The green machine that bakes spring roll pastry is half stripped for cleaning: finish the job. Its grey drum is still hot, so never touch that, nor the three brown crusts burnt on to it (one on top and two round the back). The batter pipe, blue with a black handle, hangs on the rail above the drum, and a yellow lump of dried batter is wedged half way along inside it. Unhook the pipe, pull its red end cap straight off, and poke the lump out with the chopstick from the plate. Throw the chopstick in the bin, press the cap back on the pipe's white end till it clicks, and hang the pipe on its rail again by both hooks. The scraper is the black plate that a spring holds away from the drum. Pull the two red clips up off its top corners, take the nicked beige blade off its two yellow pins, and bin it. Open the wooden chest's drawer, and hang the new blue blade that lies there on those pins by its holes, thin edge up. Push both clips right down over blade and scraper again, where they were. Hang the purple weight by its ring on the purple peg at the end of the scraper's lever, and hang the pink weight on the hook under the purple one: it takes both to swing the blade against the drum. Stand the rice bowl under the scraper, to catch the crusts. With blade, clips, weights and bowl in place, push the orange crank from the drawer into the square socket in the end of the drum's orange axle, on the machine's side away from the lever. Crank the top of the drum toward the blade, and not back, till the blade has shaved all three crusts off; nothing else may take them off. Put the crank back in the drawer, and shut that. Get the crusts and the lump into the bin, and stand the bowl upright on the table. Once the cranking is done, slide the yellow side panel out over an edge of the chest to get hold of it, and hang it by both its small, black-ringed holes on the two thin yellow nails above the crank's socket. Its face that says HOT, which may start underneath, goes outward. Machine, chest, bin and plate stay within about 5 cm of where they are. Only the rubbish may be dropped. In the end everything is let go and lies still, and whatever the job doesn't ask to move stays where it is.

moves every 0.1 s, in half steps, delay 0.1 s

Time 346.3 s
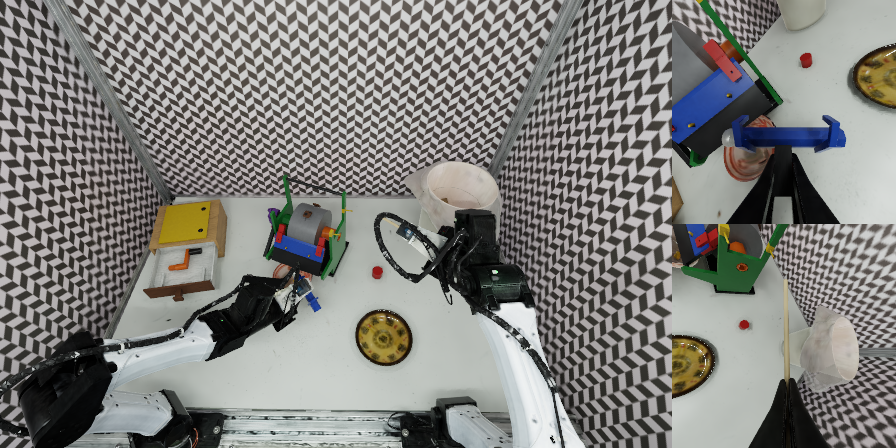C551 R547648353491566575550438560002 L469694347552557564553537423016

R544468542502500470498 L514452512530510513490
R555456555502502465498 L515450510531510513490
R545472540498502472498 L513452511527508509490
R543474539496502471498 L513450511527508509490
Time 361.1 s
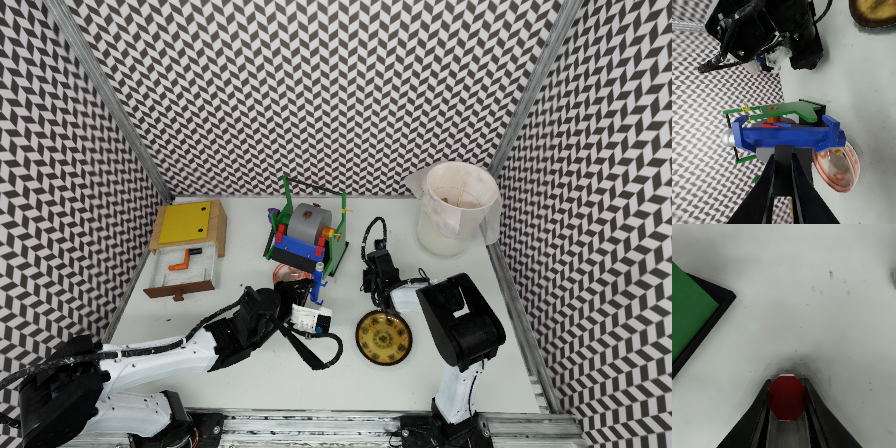C551 R523719376497572569600499505030 L477678347552535578482594470016

R471374486506494510490
R456356480508490515490
R444362470505486516490
R437372460500484518490
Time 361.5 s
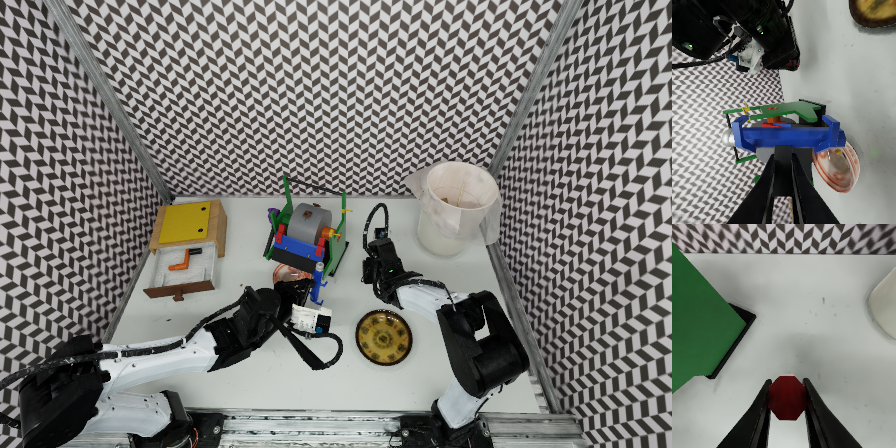C551 R519698375491569572600503509030 L477678347552535578482594470016

R439380456496484518490
R441382453493484519490
R441380453493484519490
R432386444487482518490
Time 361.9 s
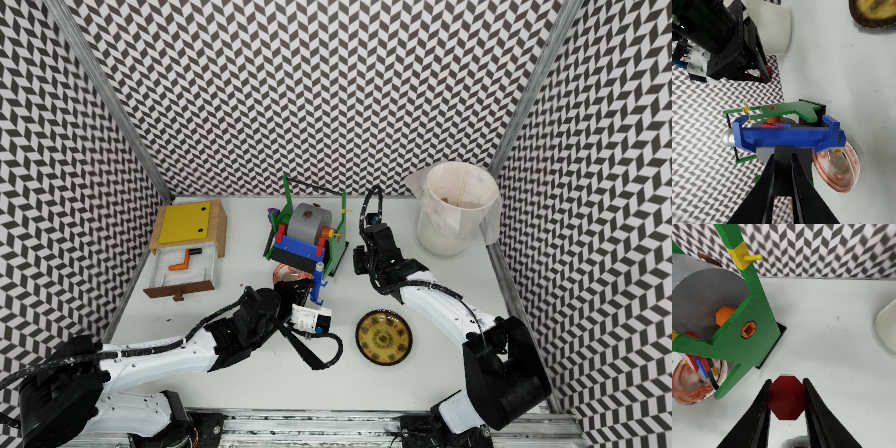C551 R510680371479567571598511519030 L477678347552535578482594470016

R422394436479480516490
R414410430469478513490
R411428424459476511490
R424462428455480504490
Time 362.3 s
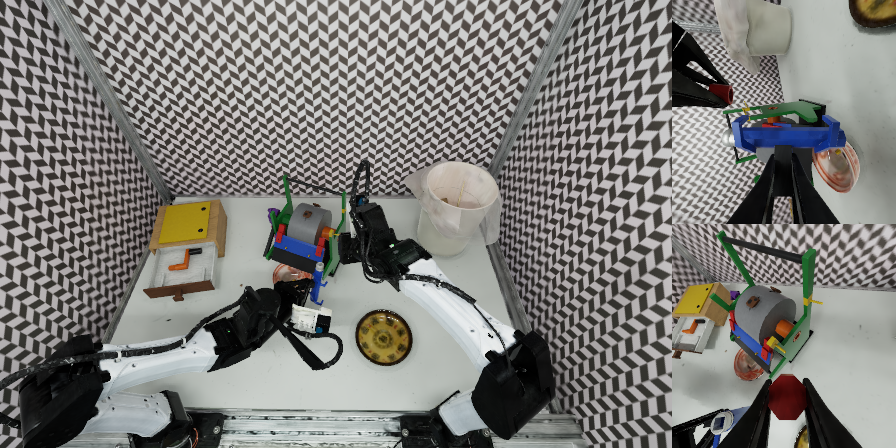C551 R497662365466569565594520528030 L477678347552535578482594470016

R441494435454484497490
R461510440460488495490
R473506451468492497490
R484512461479496498490
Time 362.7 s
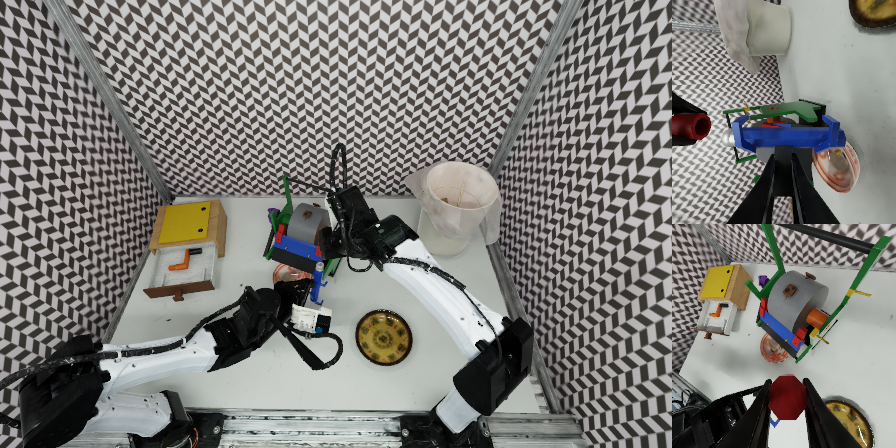C551 R487657359461578549591525533030 L477678347552535578482594470016

R488516470487498500490
R492518476491500500490
R494520481493502501490
R493520483
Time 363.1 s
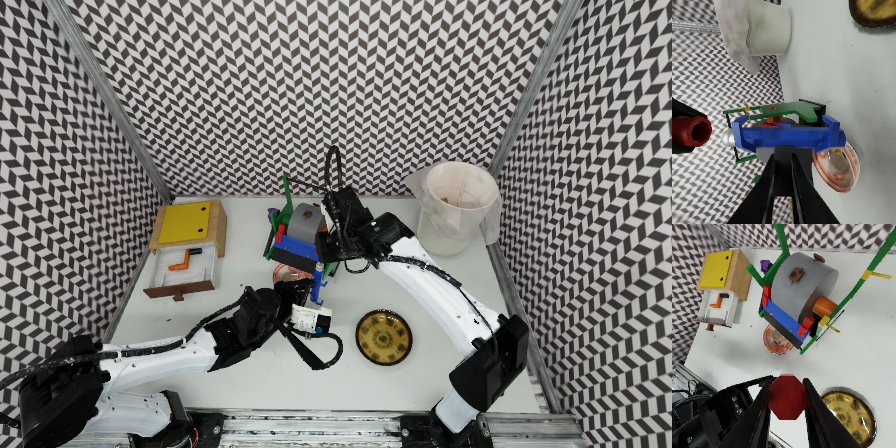C551 R486658356461581543591526533030 L477678347552535578482594470016

R492518485
R491514487
R489508490
R491498491504500506490
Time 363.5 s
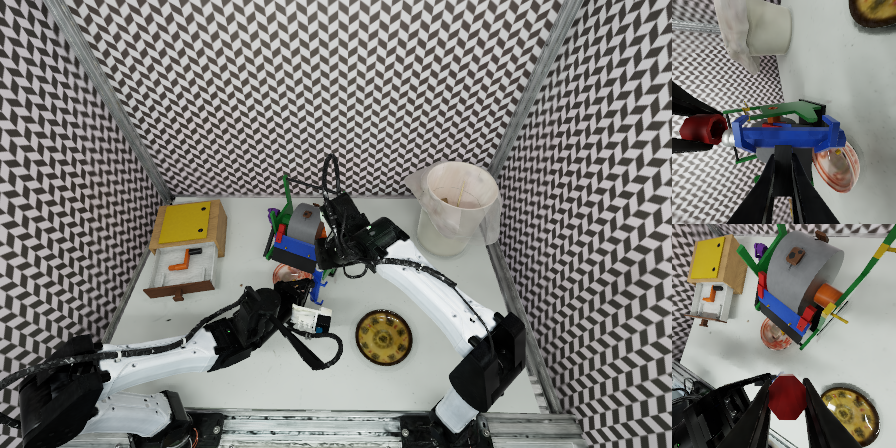C551 R486663354462583540591526532030 L477678347552535578482594470016

R492488494505500507490
R494484495505500507490
R495482493505502507490
R497482492504502504490
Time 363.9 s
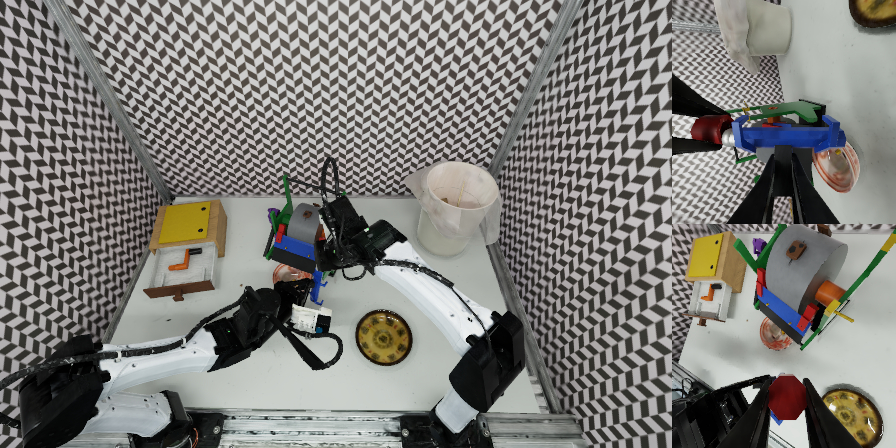C551 R485665354462583540591526532030 L477678347552535578482594470016

R497482492504502504490
R497482492504500504490
R500488496
hold
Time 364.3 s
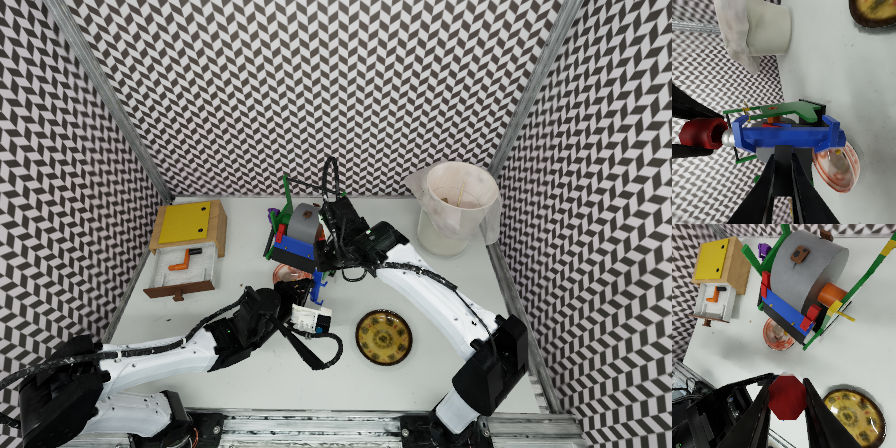C551 R485663353460582542590527533030 L477678347552535578482594470016

hold
R499504502
R499504502
R499504502
R499504502
R499504502
R499504502
R499504502
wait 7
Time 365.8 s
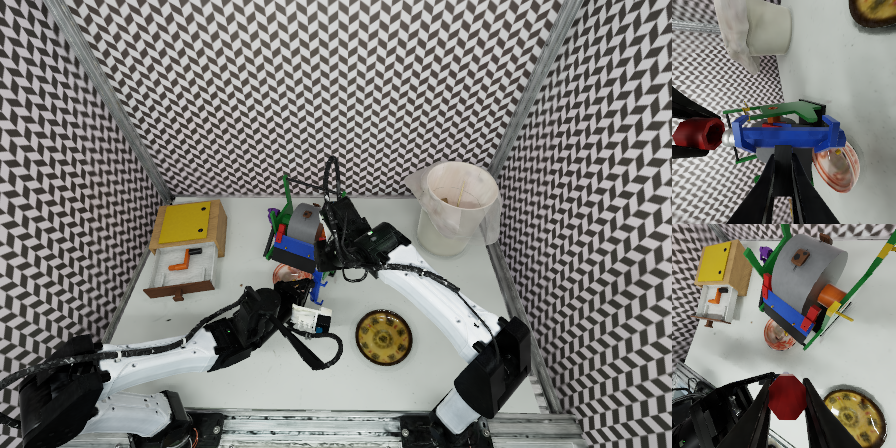C551 R485662353460581542590528533030 L477678347552535578482594470016

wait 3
R496502500
R492506498498498499490
R492508498
R493508501
